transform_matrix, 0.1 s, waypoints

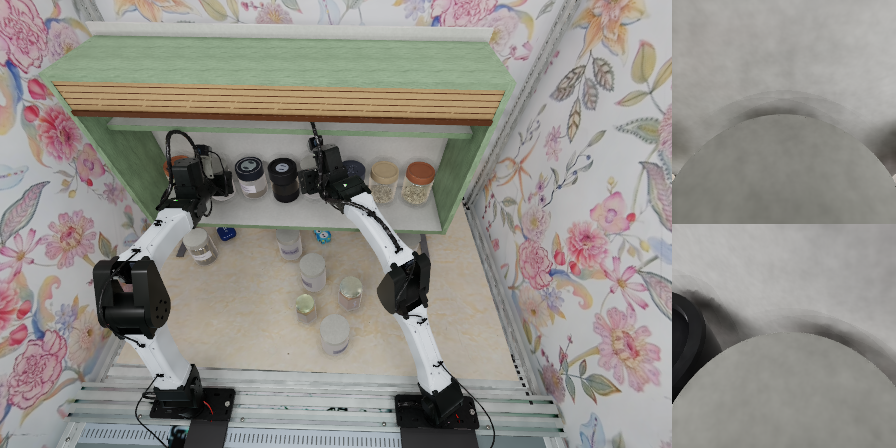R 567 26 289, 80 38 -47, 42 -91 -1, 78. L 571 327 272, 93 4 -36, 5 -100 0, 77. Camera -116 -58 891, 63 2 -78, 3 -100 0
right matrix: 0.434 0.421 0.796 0.567 0.192 -0.907 0.375 0.026 0.880 -0.010 -0.474 0.289; gripper: 0.078
left matrix: 0.363 0.047 0.931 0.571 0.014 -0.999 0.045 0.327 0.932 -0.003 -0.363 0.272; gripper: 0.077

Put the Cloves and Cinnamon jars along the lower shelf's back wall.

right matrix: 0.470 0.404 0.785 0.573 0.207 -0.915 0.347 0.020 0.858 -0.001 -0.513 0.267; gripper: 0.037
left matrix: 0.346 0.058 0.936 0.576 0.026 -0.998 0.052 0.330 0.938 0.006 -0.347 0.269; gripper: 0.037
